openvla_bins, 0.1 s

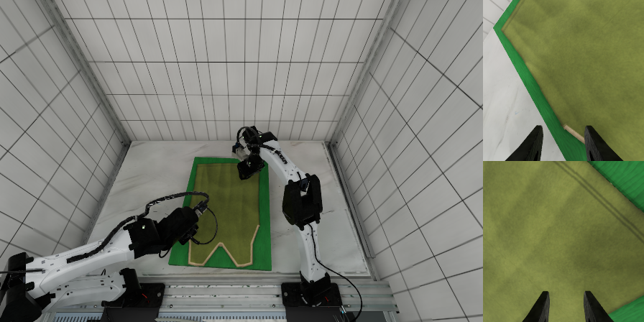R 14 63 919, -31 54 78, 74 -38 55, 34. L -188 210 769, 13 -3 99, 68 73 -6, 42. Camera 886, 0 -63 -78

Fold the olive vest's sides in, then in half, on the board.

129 132 125 125 131 133 85 127 124 133 126 125 121 116
